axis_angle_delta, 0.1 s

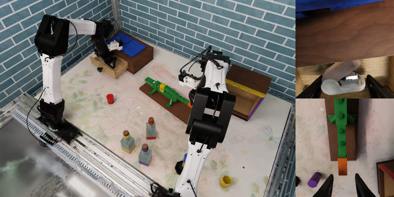R 390 -164 122, 2 17 -99, 99 -16 0, 39. L 417 363 54, 17 -4 -98, -24 -97 0, 78. Camera -164 -296 817, 51 35 -78, 57 -82 0

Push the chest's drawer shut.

right position: 0.0 0.0 0.0; rotation: -0.16 -0.98 -0.12 0.1; gripper: 4.0
left position: -0.4 0.1 0.5; rotation: -0.16 0.99 0.02 0.5; gripper: 7.8
